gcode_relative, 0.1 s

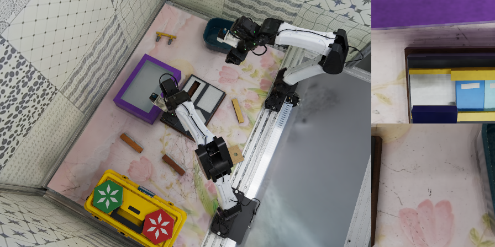R 272 -295 165, 42 0 -91, 0 -100 0, 67. L 386 50 95, 21 -4 -98, -10 -100 2, 26. Camera 158 376 1189, 14 -28 -95, -89 -45 0

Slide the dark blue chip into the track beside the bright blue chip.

T1 G91 G1 X0.0 Y0.0 Z0.0 A0.0 B0.0 C0.0 S65.7
T2 G91 G1 X-0.5 Y-0.1 Z-3.4 A0.2 B0.4 C-0.2 S0.0
